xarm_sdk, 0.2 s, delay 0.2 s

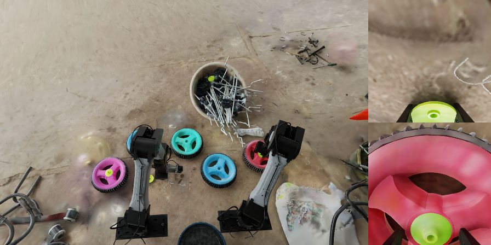R 362 -432 64, 17 -8 -98, -51 -86 -2, 62. L 289 148 15, -1 0 -100, -100 2 1, 44. Camera -130 34 1160, 56 -2 -83, -6 -100 -1
right.set_servo_cartesian([361.8, -431.5, 64.3, -178.8, -10.7, -30.9])
right.set_gripper_position(553)
left.set_servo_cartesian([288.5, 147.6, 14.6, 179.6, 0.2, -90.9])
left.set_gripper_position(393)

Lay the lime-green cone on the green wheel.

right.set_servo_cartesian([363.5, -385.8, 116.4, -177.2, -8.2, -31.3])
right.set_gripper_position(563)
left.set_servo_cartesian([292.9, 142.9, 66.4, 181.6, -3.2, -85.5])
left.set_gripper_position(336)
